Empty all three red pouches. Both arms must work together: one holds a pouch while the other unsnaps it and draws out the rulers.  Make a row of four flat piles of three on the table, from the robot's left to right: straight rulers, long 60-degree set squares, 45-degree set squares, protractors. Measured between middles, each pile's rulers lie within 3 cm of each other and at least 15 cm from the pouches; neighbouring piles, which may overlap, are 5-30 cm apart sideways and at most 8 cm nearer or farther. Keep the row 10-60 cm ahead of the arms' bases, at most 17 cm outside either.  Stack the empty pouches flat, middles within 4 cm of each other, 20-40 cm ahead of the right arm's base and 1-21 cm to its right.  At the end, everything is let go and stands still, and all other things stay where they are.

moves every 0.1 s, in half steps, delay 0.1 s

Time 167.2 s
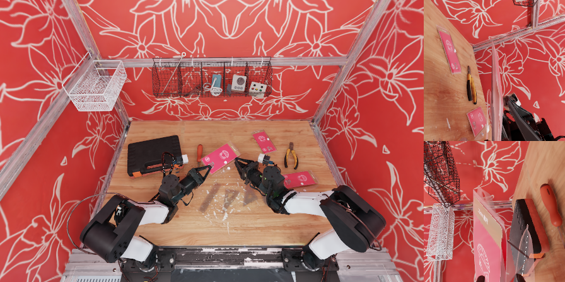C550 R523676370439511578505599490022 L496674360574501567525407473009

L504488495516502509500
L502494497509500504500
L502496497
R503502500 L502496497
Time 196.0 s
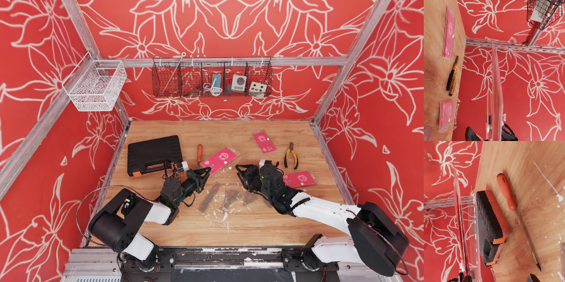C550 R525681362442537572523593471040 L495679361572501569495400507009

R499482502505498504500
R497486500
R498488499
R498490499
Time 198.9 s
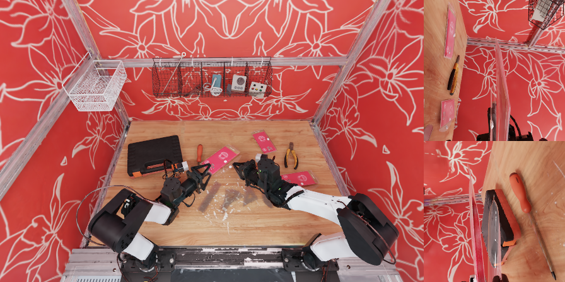C550 R523679368439534572522594474001 L496679361573502569495400508059

R640552463481514488500 L476518472498494509500
R648556449478514489500 L477530458495494514500
R646560445477514488500 L491542448494496518500
R646562445476514489500 L505542446494496521500
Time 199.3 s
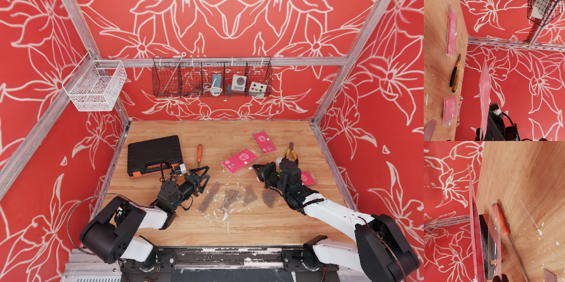C550 R550683366451540577521592466001 L494679355573503568498400507059

R644566445476512489500 L512546444493496522500
R642568444476512489500 L508548449492494524500
R638566446476512489500 L507546448495494524500
R637564448476514492500 L508546449496496522500
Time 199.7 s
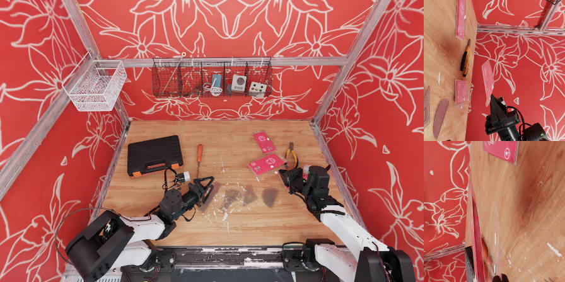C550 R579688362467547582519588457001 L499681344576508565505400507059

R639556455480516493500 L509542452496498519500
R642550461483520492500 L507534460496500515500
R619546472485516496500 L497526480499496512500
R599538482491514498500 L489526494498494509500
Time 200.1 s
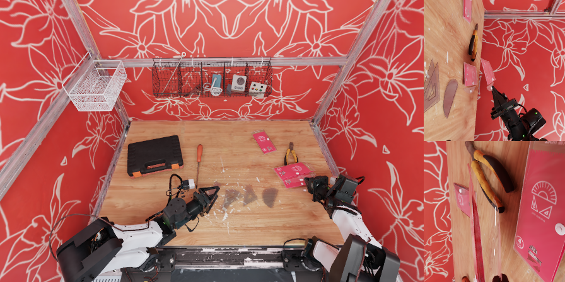C550 R607697356486556582512583445001 L503682336579512561510401506059

R551538488 L486528502498492509500
R515540494 L486526502497492508500
R489540494499492502500 L489524502497494508500
R480550487495494506500 L489522502497494508500
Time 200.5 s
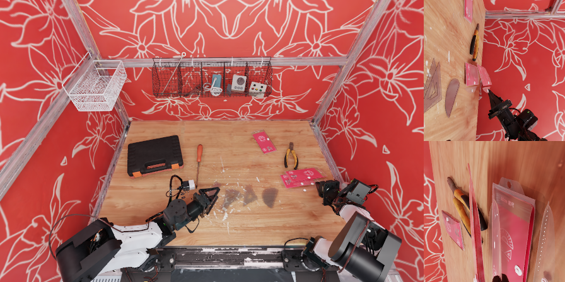C550 R615703355489558581511581443001 L503683336577513562511401506059

R480538487494496508500 L490520500498496506500
R483524490495496506500 L493514500
R488510493 L497506500
R488508493
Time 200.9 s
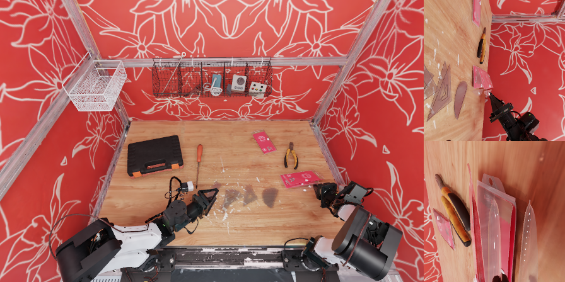C550 R614706355488560580511580441001 L501686336576515563514401508059

R486510492498498506500
R486510492498498506500
R486510492498498506500
R490508493
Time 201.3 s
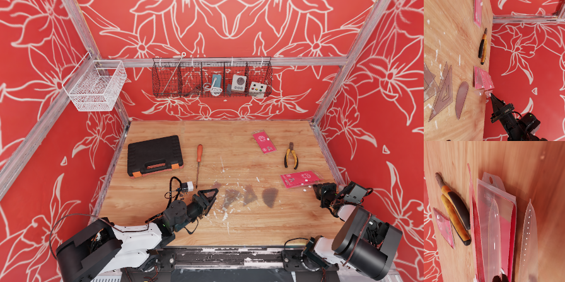C550 R614707354487559579510580442001 L501686336576516563514401508059

R494506495
R495504496 L502496501
R495504496 L502496501
R498502496 L500496500
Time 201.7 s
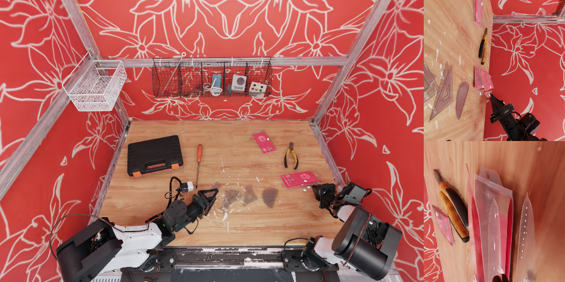C550 R613707354486559579510580441001 L501686336576516563514401508059

R500502497 L500494500
L500494500
R498502499499500502524 L501494498
R498502499499500502524 L503494500
R498502499499500502516 L500494500
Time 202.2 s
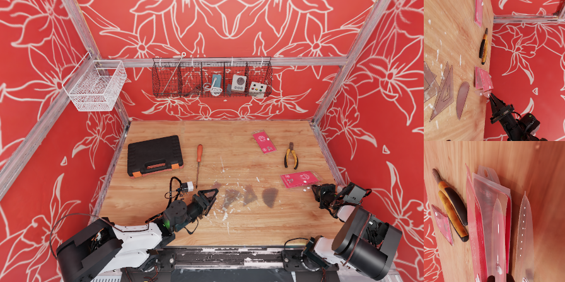C550 R613707354486559579510580441016 L501686336576516563514401508059

L500496500
L500496500
hold
R492504494496496502500
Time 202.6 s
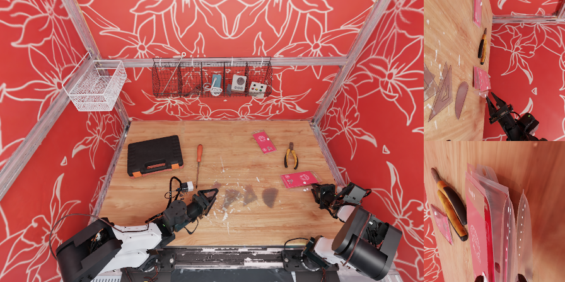C550 R613708354485560579509580441024 L501686336576516564514401508059

R483510490495494504500
R480510467488494509500
R480508450486496512500
R507460458494500495500
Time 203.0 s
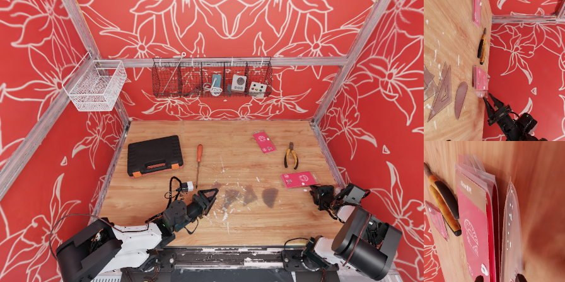C550 R610709350482563576506578437024 L501686336576515564514401507059

R535416474504502475500
R511404536504472455500
R479414587500444440500
R437464618487420438500
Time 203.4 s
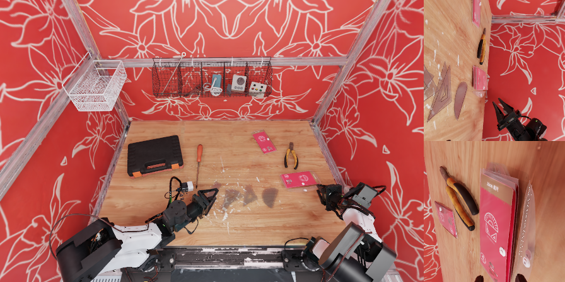C550 R611695354484562576524578442024 L501686336576515564514401507059

R425502619479414434500
R432518617479412432500
R439514622481410428500
R443510622482408427500
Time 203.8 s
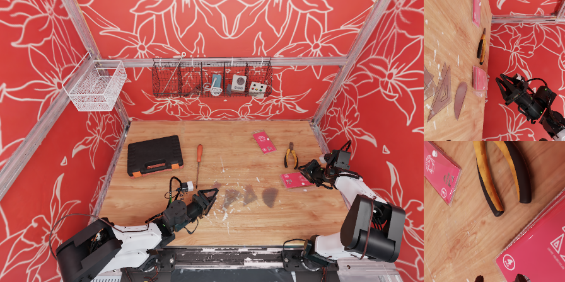C550 R596697375469577556569559458024 L501686336576515564514401507059

R442510617482404427500
R441512608478404429500
R444514601474404431500
R441502628491416438500
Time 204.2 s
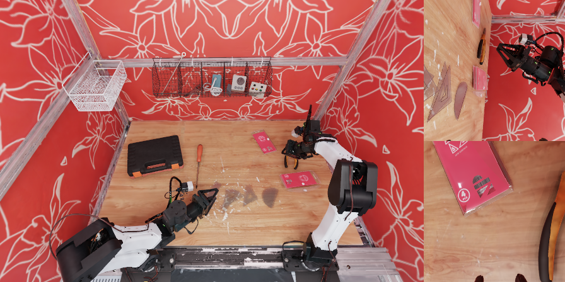C550 R583697400473589537595530497024 L501686336576515564514401507059

R438490656506428445500
R460510600503450462500
R485534534495470474500
R506542475483486482500
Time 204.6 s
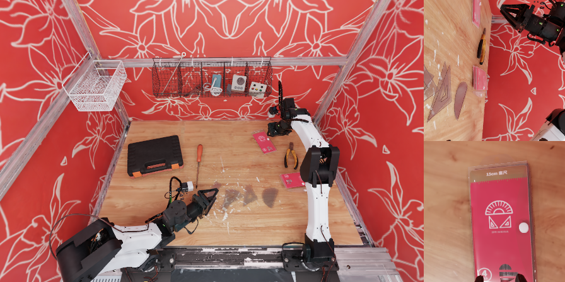C550 R572697421480591535595511528024 L501686336576515564514401507059

R516528479488494489500
R513520490493496492500
R510518493495498494500
R511518496495498494500
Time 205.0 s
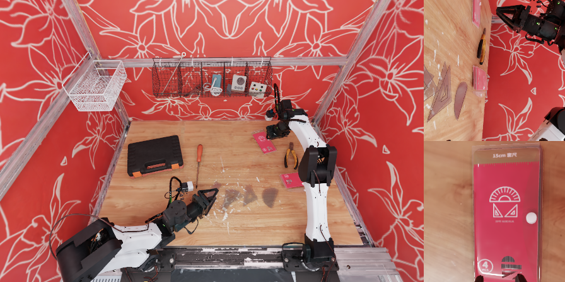C550 R573698419481593532595509530024 L501686336576515564514401507059

R511518496495500494500
R510516497496500495500
R507510498
R504504501
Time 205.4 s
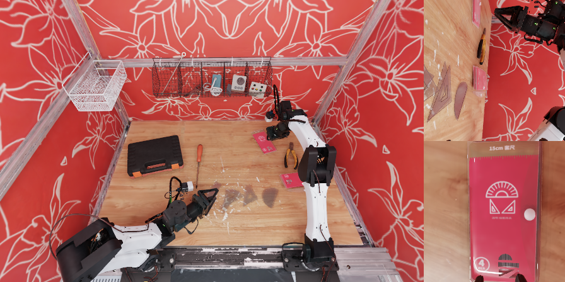C550 R574700419483594531595507530024 L501686336576515564514401507059

hold
hold
hold
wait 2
R500500500500500500540
